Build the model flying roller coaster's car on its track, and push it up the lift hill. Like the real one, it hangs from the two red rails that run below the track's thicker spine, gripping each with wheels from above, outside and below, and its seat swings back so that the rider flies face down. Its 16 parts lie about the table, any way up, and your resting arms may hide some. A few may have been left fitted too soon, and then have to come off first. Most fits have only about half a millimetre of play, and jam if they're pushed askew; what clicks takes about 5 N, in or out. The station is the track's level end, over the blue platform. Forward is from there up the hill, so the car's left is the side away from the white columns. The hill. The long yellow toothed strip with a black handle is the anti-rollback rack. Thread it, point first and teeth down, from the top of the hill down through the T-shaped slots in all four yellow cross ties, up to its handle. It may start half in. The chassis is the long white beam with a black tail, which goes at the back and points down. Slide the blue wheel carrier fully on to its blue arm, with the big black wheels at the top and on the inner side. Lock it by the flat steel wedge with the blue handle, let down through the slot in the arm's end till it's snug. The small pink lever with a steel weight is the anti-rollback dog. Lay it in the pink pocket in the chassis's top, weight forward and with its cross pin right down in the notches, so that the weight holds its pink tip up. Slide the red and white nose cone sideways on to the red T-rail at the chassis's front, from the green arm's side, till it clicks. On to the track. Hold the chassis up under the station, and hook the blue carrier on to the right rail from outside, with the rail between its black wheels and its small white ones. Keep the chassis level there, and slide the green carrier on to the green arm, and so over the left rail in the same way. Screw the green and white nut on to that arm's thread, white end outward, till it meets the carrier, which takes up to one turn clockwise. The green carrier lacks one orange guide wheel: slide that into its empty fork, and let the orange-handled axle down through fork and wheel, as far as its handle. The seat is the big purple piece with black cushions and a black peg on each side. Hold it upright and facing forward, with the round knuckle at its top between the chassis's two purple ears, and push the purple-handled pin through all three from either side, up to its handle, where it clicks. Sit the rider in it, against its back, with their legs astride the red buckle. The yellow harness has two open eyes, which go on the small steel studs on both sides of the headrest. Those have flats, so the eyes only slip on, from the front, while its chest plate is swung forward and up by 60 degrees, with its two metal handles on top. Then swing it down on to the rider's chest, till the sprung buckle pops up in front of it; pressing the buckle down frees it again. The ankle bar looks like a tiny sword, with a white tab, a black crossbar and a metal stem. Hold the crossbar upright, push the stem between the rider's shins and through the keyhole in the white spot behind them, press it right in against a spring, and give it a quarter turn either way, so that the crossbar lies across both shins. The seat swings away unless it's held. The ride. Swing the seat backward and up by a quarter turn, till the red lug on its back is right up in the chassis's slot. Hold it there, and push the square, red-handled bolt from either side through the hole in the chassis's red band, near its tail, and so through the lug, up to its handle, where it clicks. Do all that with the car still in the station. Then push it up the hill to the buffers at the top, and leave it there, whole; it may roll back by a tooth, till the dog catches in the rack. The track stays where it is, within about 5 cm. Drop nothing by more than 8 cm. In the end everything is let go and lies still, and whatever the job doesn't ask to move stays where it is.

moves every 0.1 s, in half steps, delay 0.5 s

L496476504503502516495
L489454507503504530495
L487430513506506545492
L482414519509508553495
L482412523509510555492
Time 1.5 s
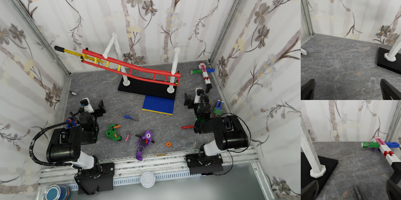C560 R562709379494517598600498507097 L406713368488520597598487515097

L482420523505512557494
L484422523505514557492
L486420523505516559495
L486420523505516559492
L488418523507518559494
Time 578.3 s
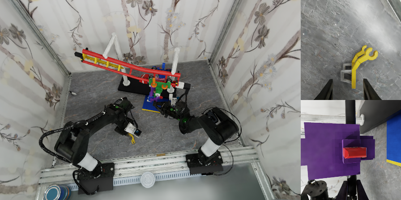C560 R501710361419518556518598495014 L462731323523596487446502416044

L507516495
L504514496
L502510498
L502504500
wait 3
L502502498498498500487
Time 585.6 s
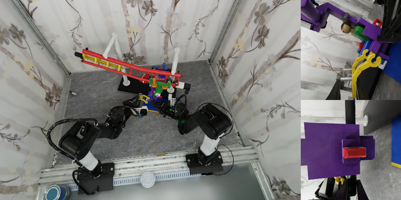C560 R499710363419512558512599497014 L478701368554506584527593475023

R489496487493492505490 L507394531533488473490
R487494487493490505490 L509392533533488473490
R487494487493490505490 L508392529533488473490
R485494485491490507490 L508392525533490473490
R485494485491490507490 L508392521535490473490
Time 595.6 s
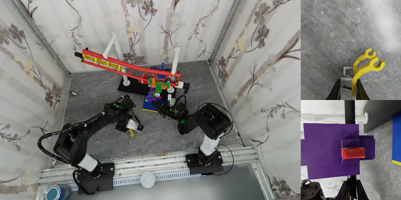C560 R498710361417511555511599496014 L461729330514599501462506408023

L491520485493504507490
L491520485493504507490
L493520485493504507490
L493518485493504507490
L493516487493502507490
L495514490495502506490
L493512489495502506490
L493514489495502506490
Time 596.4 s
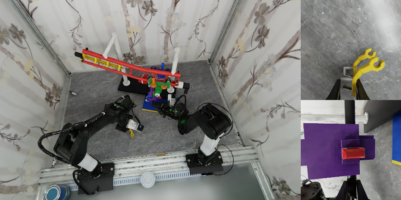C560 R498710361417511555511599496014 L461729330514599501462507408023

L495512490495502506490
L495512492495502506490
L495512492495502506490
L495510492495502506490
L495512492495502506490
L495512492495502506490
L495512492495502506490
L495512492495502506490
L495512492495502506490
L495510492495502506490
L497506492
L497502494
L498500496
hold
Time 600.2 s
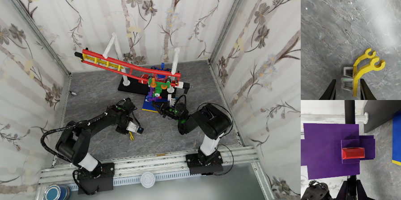C560 R498710361417511555511599496014 L460734328511599498461503408035

L502492500493504487500
L502492500489504483500
L504492498490506481500
L506494499488506481500
L506494497488506481500
L506496497486506481500
L508496497489504485500
L508496499491504489500
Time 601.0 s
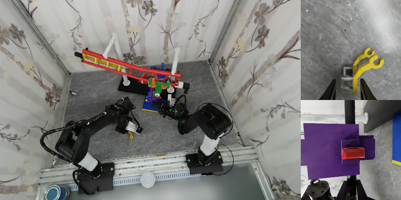C560 R498710361417511555511599496014 L459734328515599496459502409036

L510494499495502492500
L508494501495500493500
L506496503497500494500
L506496503497500494500
L506496503497498494500
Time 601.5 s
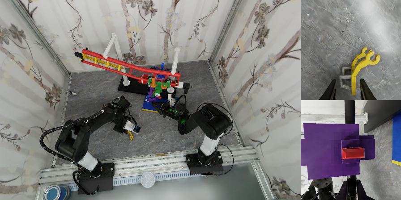C560 R498710361417511555511599496014 L459734327523597490456501410036

L506496503497498494500
L506496503496498496500
L504496502496498496500
L504496502496498496500
L506496503496498496500
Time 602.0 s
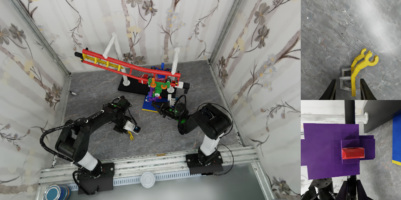C560 R498710361417511555511599496014 L459733327523597489455501411036

L504496502496498496500
L506496503496498496500
L504496502496498496500
L504496502496498496500
L504496502496498496500
L504496504496498496500
L506496503496498496500
L504496502496498496500
L504496502
L504496502
L504496502
L502498502
L502498502
hold
L502498502
L504498502
L502498502
hold
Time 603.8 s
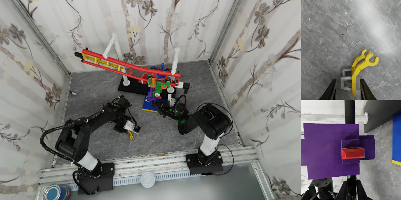C560 R498710361417511555511599496014 L460733327524596489455501411036

hold
hold
hold
L500500500498500498494
L500502500500500500494
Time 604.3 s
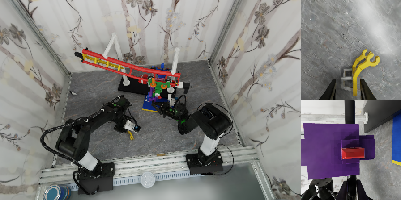C560 R498710361417511555511599496014 L460733327525596488456501410036

hold
hold
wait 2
L500502500500500500479
L500502500500500500479
L500502500500500500487
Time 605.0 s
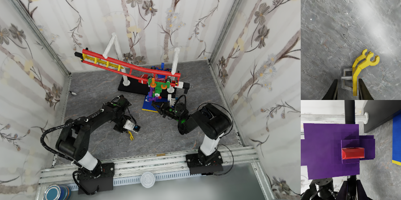C560 R498710361417511555511599496014 L460733327526596488456500410030

L500500500500500500488
L500502500500500500488
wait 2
L500484500
L500466500
L500450500
L500438498
L499452494
L497466492
L497480490
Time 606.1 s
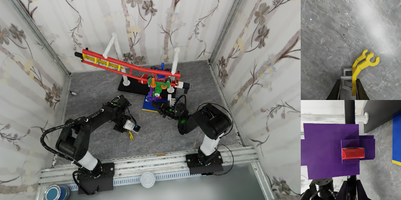C560 R498710361417511555511599496014 L460733327525596488456500410023

L497486492
L500484496
L500486498
L500484498
L500484500
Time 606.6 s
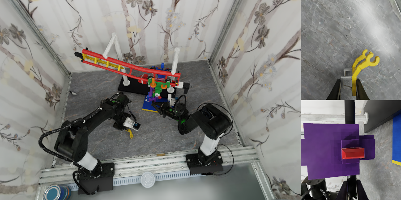C560 R498710361417511555511599496014 L460726328525596487456499410023

L500486500
L502484500
L502484500
L502486500
L502484500
L502484500
L502484500
L502486500
L502484500
L502486500
L502486500
L502488500
L502488500
L502488500
L502488500
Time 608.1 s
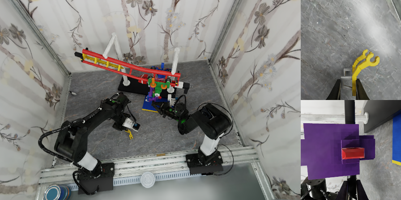C560 R498710361417511555511599496014 L460726327525596486456499410022

L502488500
L502490500
L502494500
hold
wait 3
L501486508511496493490
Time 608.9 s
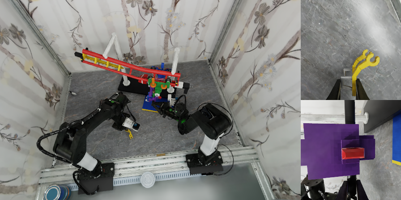C560 R498710361417511555511599496014 L460725327525596488456500410022

L501472514521492486490
L502460520530488479490
L500460522532486477490
L500468526532484477490
L503472530532484477490
L505472533534482477490
L507468537534482475490
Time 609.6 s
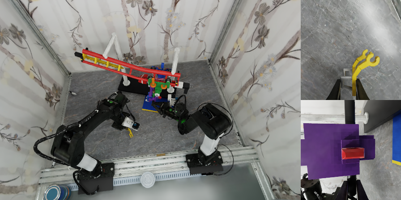C560 R498710361417511555511599496014 L460720329531595497457511410022

L509466539536482475490
L508466543536482473490
L510466545538482473490
L508466547538482473490
L510462551541482471490
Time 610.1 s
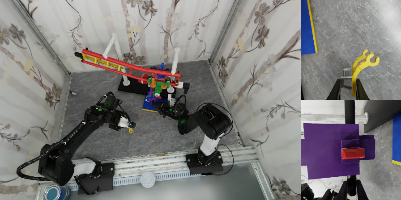C560 R498710361417511555511599496014 L460712331543588519467534412023

L509460553541482471490
L509458555543482472490
L511456555545480472490
L509456557545480470490
L507454559547478470490
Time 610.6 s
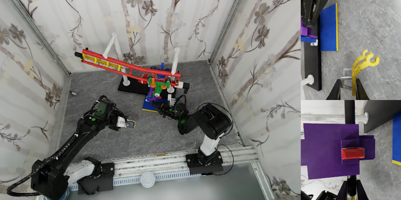C560 R498710361417511555511599496014 L461706335551577538480554418023

L507450561549478470490
L507448561551478470490
L507442561551476468490
L509440559551478468490
L509442557551476468490
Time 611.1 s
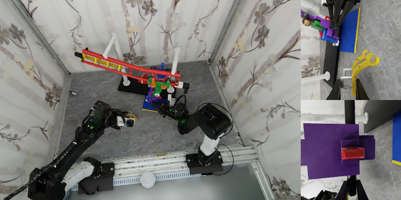C560 R498710361417511555511599496014 L463702341558558557496572431023

L507442555553476467490
L505442553553476467490
L502436550555476465490
L500428548557476463490
L498422544558476461490
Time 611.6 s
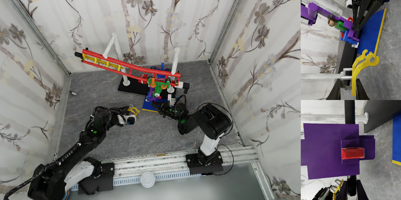C560 R498710361417511555511599496014 L464698348559538571511584446023

L497420538558476459490
L493418532558476459490
L492424521547480466490
L491426515537484471490
L495424512530488477490
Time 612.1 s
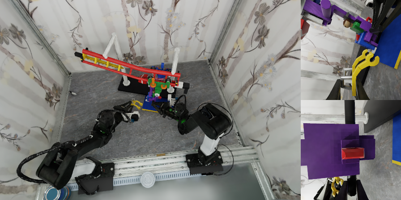C560 R498710361417511555511599496014 L469698358555513582526591468023

L499436514524490480490
L503460514516490483490
L503476514511492487490
L503480512509492489490
L501478512509492489490
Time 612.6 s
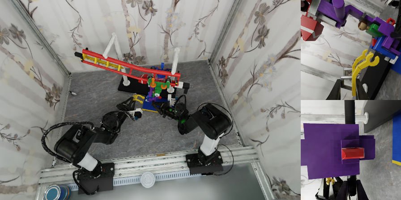C560 R498710361417511555511599496014 L471693363551492586538592486023

L499476510509492489490
L499480510509492489490
L501484512509490489490
L499486510507490491490
L495482508509490491490
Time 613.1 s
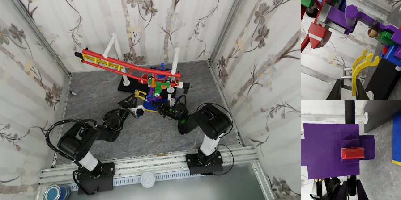C560 R498710361417511555511599496014 L474690366550488586539591489023

L488478503509492489490
L488482503509492491490
L488482503509492491490
L488482503509492491490
L488482503509492491490
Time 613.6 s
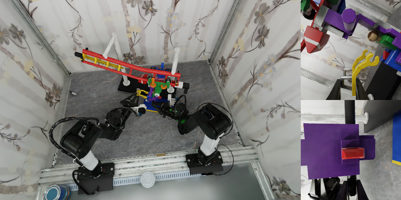C560 R498710361417511555511599496014 L476690367550488586540591490023

L488482503509492491490
L488482503509492491490
L490482501509492491490
L492480499507494491490
L494482497507498493490
L496486498505500494490
L498486496505500494490
L498490498
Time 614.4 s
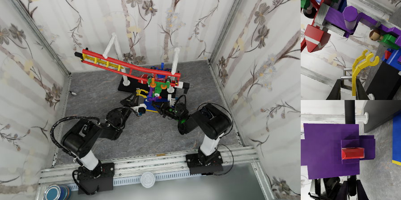C560 R498710361417511555511599496014 L475690368548486587541591492022

L498490498
L498490498
L498492498
L498492498
L498492498
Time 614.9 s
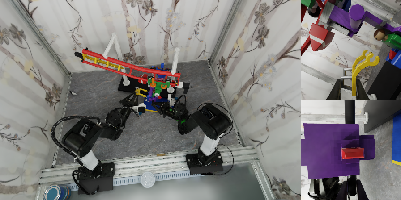C560 R498710361417511555511599496014 L475689368547484587542590493022

L498492498
L498492498
L498494498
L498496498
hold
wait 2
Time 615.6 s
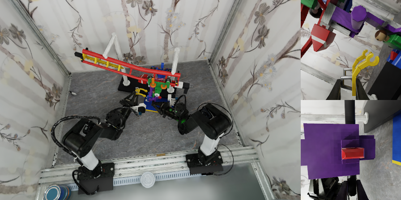C560 R498710361417511555511599496014 L475688368547483587543590494022

L504498504
L509498511
L513496515
L517496518
L517498518
L517502518496500504490
L516508520494500503490
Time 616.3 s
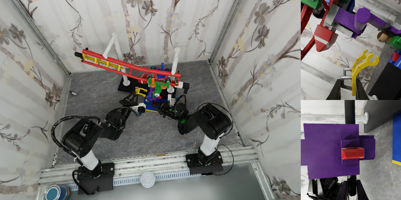C560 R498710361417511555511599496014 L475688368546482587544590495022

L516510520492500505490
L515514515492500505490
L515518511492500505490
L515520507493500505490
L517520508493500505490
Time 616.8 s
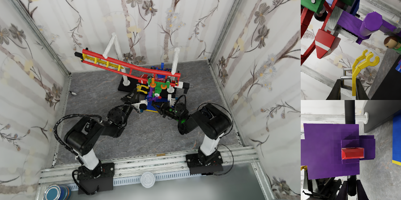C560 R498710361417511555511599496014 L477685371546479586546589497022

L517516510494500503490
L515512509
L515510509
L511512507496500504490
L510514505496500504490
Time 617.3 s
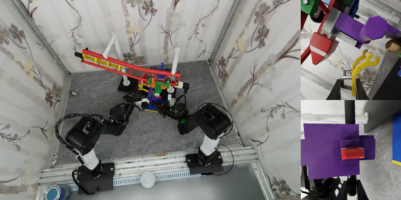C560 R498710361417511555511599496014 L480685373546481587545589496022

L506514505495500506490
L506512505496500504490
L506510503
L506510503
L506510503
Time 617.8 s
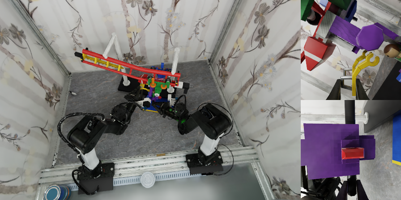C560 R498710361417511555511599496014 L481685374546481587545589496022

L504510502
L504510502
L504510502
L504508502
L504508502
L504508502
L504506502
L504506502
L504506502
L502506500
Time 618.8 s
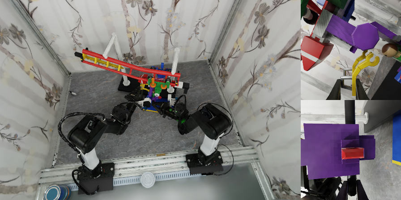C560 R498710361417511555511599496014 L482686375546482587545589495022

L502504500
L502504500
L502504500
L502504500
L502504500
L502504500
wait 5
L504500500
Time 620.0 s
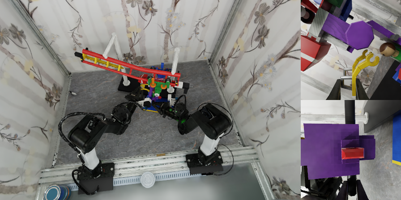C560 R498710361417511555511599496014 L482687375546483587544589494022

L508502499
L510504499
L510506499
L510504499
L510502499502500500490
L508502499
L508500499
L506498499
